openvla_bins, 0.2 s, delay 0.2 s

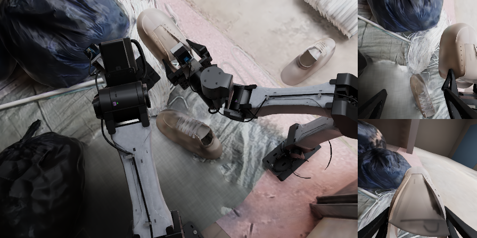R -4 -186 777, -56 -74 37, 78 -63 -8, 83. L -125 -86 676, -17 -24 96, 75 -66 -3, 94. Camera 933, 0 -30 -95

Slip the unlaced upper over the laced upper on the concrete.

140 118 131 124 129 138 207 131 130 130 125 127 140 255
